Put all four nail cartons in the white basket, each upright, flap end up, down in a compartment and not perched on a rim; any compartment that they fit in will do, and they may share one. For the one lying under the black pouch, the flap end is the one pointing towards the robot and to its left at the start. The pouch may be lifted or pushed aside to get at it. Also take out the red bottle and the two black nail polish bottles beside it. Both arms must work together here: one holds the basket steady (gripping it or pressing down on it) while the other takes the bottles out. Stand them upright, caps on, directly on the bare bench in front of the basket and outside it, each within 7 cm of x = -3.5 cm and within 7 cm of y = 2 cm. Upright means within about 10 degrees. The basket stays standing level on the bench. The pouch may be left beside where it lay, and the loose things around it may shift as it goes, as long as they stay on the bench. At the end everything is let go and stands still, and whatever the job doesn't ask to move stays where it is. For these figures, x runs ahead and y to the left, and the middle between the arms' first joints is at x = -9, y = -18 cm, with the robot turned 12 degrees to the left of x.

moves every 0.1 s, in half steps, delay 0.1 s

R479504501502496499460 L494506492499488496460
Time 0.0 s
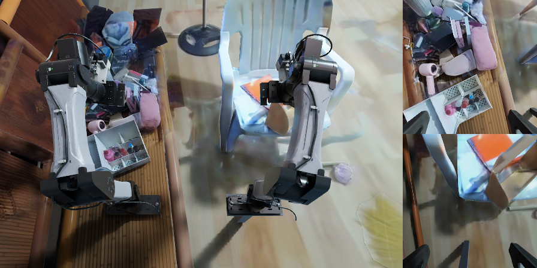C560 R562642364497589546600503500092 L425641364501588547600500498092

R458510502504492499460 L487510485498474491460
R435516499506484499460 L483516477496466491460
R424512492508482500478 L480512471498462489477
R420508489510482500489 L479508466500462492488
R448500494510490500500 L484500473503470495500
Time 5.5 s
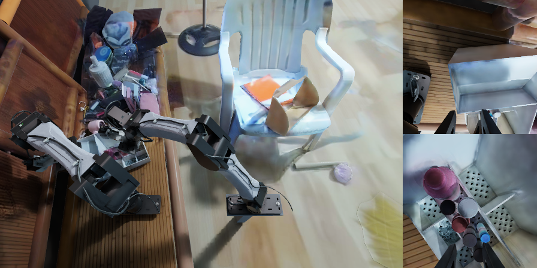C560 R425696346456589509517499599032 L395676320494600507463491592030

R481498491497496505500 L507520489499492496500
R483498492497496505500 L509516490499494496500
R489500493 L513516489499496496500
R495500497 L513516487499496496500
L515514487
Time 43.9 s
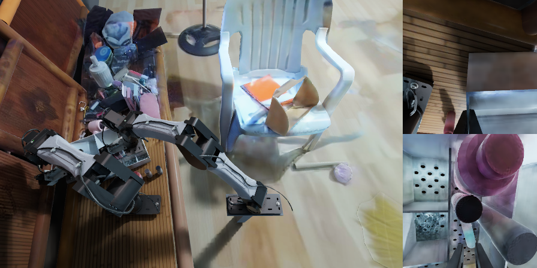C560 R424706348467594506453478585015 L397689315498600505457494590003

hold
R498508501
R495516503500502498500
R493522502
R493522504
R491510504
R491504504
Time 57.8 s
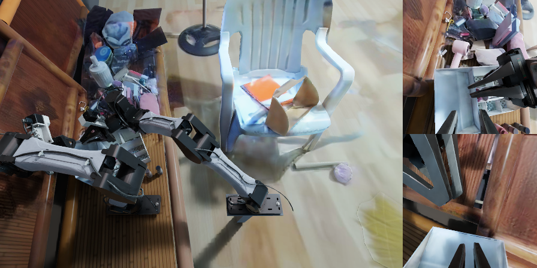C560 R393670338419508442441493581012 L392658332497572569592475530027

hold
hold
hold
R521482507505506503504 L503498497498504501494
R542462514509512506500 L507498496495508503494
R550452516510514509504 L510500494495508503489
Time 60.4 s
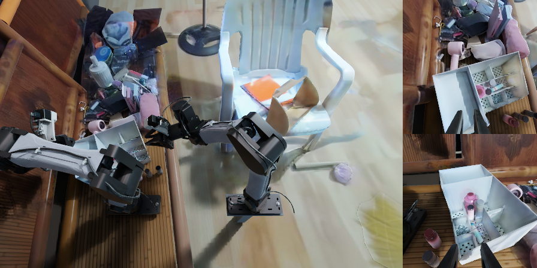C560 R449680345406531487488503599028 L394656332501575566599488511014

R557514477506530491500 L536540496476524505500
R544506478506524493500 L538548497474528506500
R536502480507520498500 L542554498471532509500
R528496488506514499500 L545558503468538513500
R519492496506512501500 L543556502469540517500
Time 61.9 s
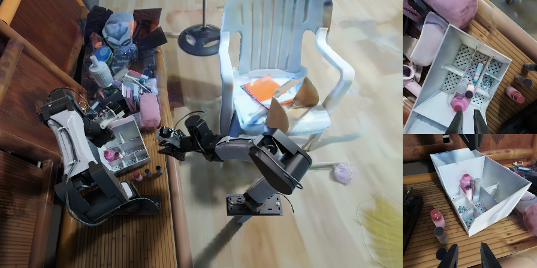C560 R460684340407538504505501600028 L419673346519594527576503435014

L521560499469538525500
L517556496472536524500
L506548491474526521500
L501542488479520520500
L499536485481518518500
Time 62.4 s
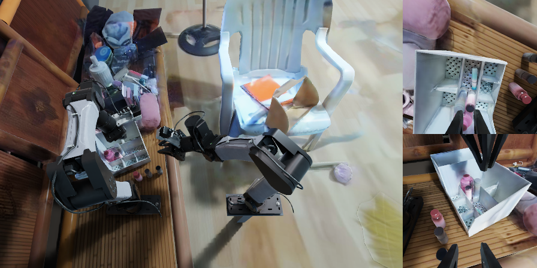C560 R460684340407537504505501600028 L427680350516598513557501418014

L501534486482516516500
L500534484480514516500
L497532485482512514500
L496528485482512514500
L496526485484512515500
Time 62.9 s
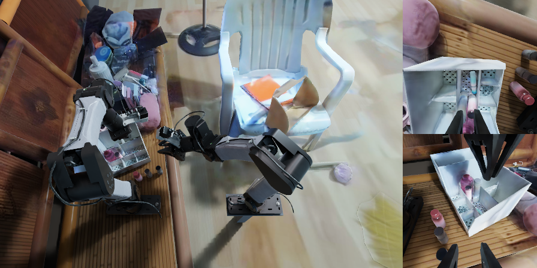C560 R460684340407537504505501600028 L430683352514599507549499413014

L496526485484512515500
L492520484487508513500
L488518483489504512500
L484516482489502512500
L484514482489502512500
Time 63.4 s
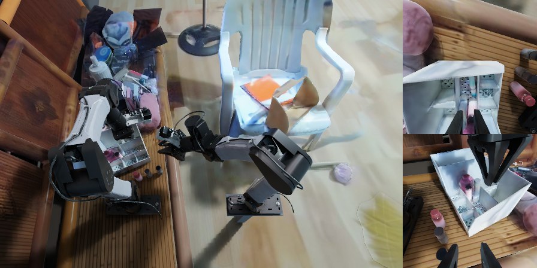C560 R460684340407537504505501600028 L432685352513599504544498410014

L484514482489502512500
L484514482489502512500
L488514483489502510500
L492512484492500508500
L496510483493500504500
L499506485494500501500
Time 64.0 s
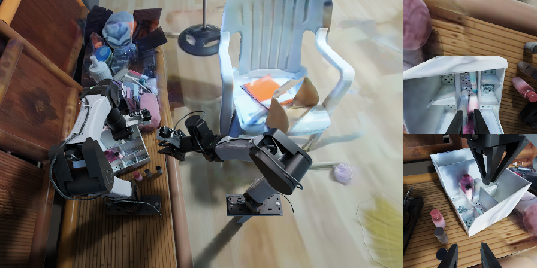C560 R460684340407537504505501600028 L430686351508600501543498410014

L500502492
L502500492
L502500492
L501500494
L501500496
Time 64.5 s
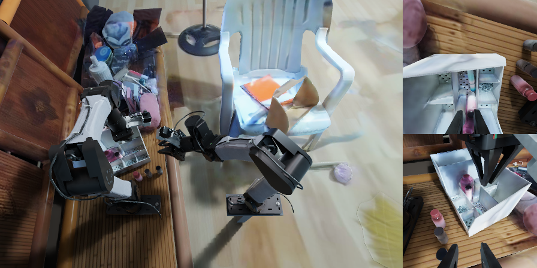C560 R460684340407537504505501600028 L429686350507600500543497410014

hold
hold
hold
hold
L502518511504500501500
L501538523510498502500
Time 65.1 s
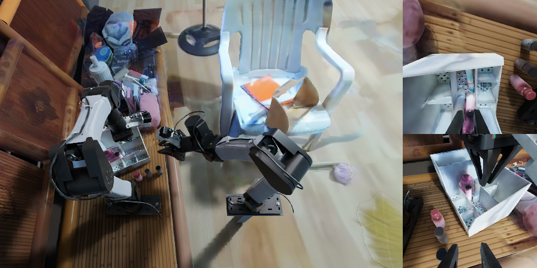C560 R460684340407537504505501600028 L430687349508600498543495410014

L500556525510498502500
L501562531512498503500
L503560532512498503500
L504554528510498502500
L501536529512496503500
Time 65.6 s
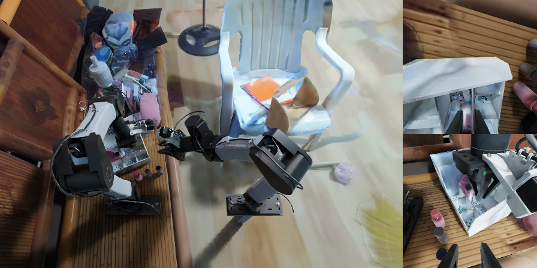C560 R460684340407537504505501600028 L430698348508600495542492410014

L499528531512496503500
L499526531514496503500
L500520527512496503500
L501520523510496502500
L500516525510496502500
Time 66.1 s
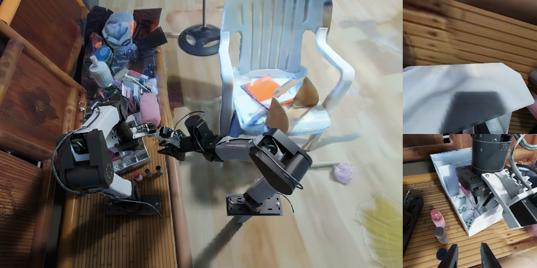C560 R460684339407537504505501600028 L431704348508600496542494409014

L499520520508496502500
L499514520508494502500
L500514518508494502500
L500514516508496502500
L501516513506496501500
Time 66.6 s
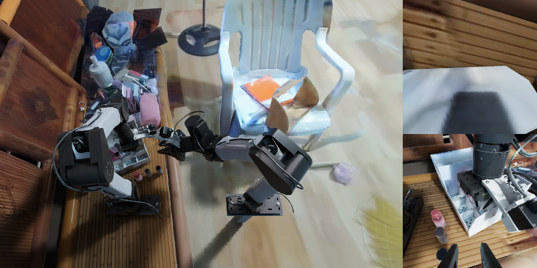C560 R460684339407537504505501600028 L431707349508600497542494409014

L502514511
L502508511
L502506511
L502504511
L503504511
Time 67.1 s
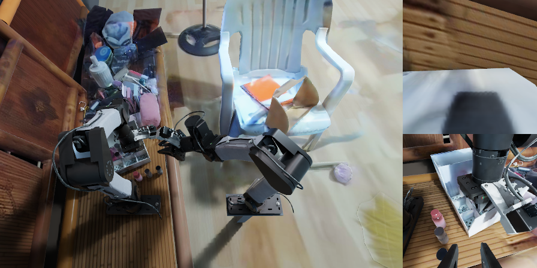C560 R460684339407537504505501600028 L431708349508600497542494409014

L502504511
L502502511
L500500508
L498500508
L499500506
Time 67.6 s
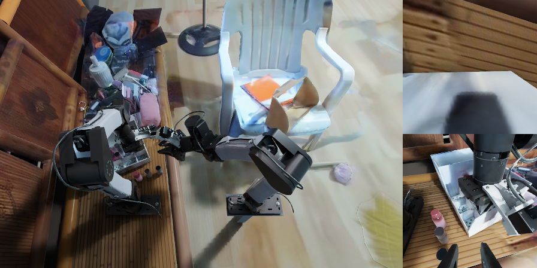C560 R460684339407537504505501600028 L431709349507600498543495410014

hold
hold
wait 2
L499506504
L501514506502500500500
L501520504
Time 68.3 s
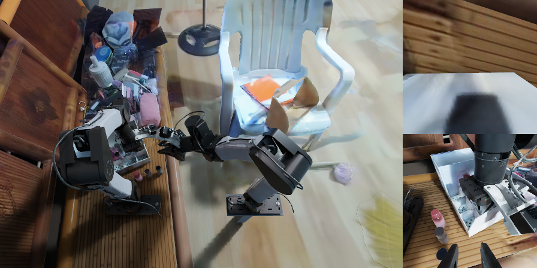C560 R460684339407537504505501600028 L431709350507600499544496410014

L501520502
L500514502
L499510504
L499508504
L501510502
